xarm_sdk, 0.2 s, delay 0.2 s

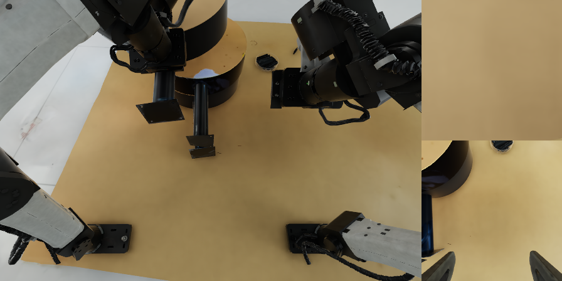R 289 -187 243, 52 -2 -86, -2 -100 1, 80. L 362 84 257, 45 -3 -89, 3 -100 5, 39. Camera 31 -14 572, 41 1 -91, 0 -100 -1
right.set_servo_cartesian([289.0, -187.5, 242.7, 179.6, -31.1, -1.0])
right.set_gripper_position(722)
left.set_servo_cartesian([361.9, 83.6, 256.6, 176.7, -26.8, 2.9])
left.set_gripper_position(352)

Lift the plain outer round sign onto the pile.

right.set_servo_cartesian([288.9, -187.5, 242.7, 179.6, -31.1, -1.0])
right.set_gripper_position(723)
left.set_servo_cartesian([407.0, 48.6, 265.7, 181.2, -37.2, 5.6])
left.set_gripper_position(0)
